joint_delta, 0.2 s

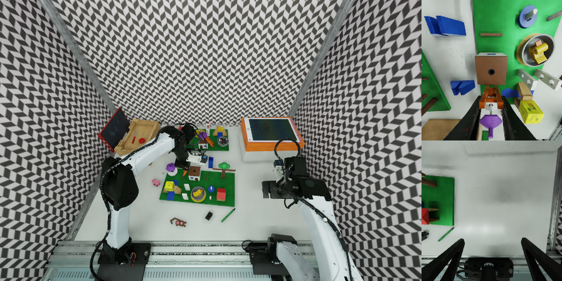R joints -7 56 52 -64 -2 -6, 208 -321 155, 35 0 -94, 0 -100 0, 90. L joints -32 122 108 -73 4 64, 351 71 109, -1 -10 -100, -99 11 0, 30. Camera -47 -54 795, 64 1 -77, 0 -100 -1

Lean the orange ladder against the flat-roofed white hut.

L498490471539498498489
